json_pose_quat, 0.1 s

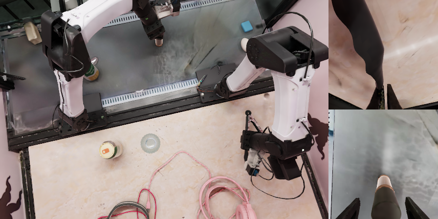R -285 89 105, -3 33 -95, 99 11 1, 66. L 226 320 54, -4 -1 -100, -39 -92 3, 8. Camera 147 13 761, -16 4 -99, 23 97 0
{"right": {"position": [-0.285, 0.089, 0.105], "rotation": [0.120, -0.656, -0.737, -0.114], "gripper": 0.066}, "left": {"position": [0.226, 0.320, 0.054], "rotation": [0.010, 0.980, -0.197, -0.016], "gripper": 0.008}}

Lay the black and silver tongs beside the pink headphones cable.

{"right": {"position": [-0.282, 0.090, 0.104], "rotation": [0.119, -0.655, -0.738, -0.113], "gripper": 0.065}, "left": {"position": [0.210, 0.291, 0.058], "rotation": [0.002, 0.979, -0.203, -0.001], "gripper": 0.003}}
